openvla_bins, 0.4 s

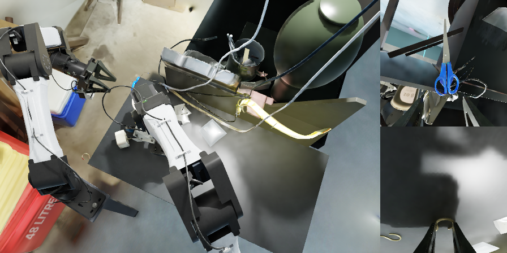R -51 60 826, 14 38 91, 23 -91 34, 25. L -269 -143 946, 89 38 26, 13 -75 65, 55. Camera 807, 0 -35 -93

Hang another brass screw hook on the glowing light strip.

139 122 106 150 118 124 58 128 128 128 128 128 128 154
